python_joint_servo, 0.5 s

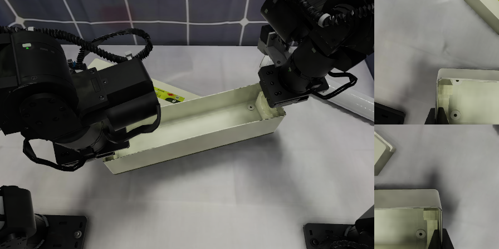R joints 36 82 66 -60 4 18, 242 -149 132, 23 8 -97, 31 -95 -1, 3. L joints -64 69 56 -74 -20 -82, 135 168 136, 31 12 -94, 33 -95 -2, 3. Camera -72 10 549, 52 2 -86, 3 -100 -1
right.servo_j([0.626, 1.424, 1.146, -1.055, 0.067, 0.310])
right.gripper.move(0.003)
left.servo_j([-1.109, 1.212, 0.971, -1.299, -0.345, -1.430])
left.gripper.move(0.003)

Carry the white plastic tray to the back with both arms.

right.servo_j([0.499, 1.674, 1.392, -1.095, 0.128, 0.578])
right.gripper.move(0.000)
left.servo_j([-0.465, 1.645, 1.339, -0.950, -0.125, -0.344])
left.gripper.move(0.000)
